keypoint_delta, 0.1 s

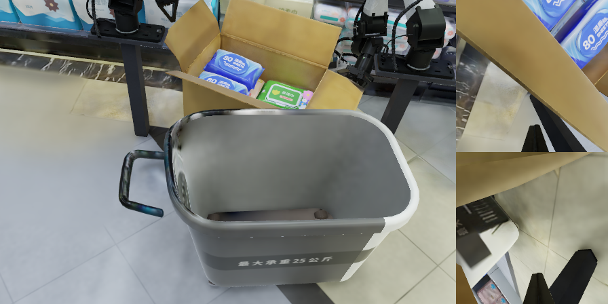R 438 999 1090, -37 72 -59, 59 67 45, 0. L -138 824 1234, 24 95 -18, 29 -25 -92, 0. Camera 1203, 3 76 64, 100 -4 0

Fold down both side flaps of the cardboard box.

R518479484457477513453481512 L533519485510501510512499511
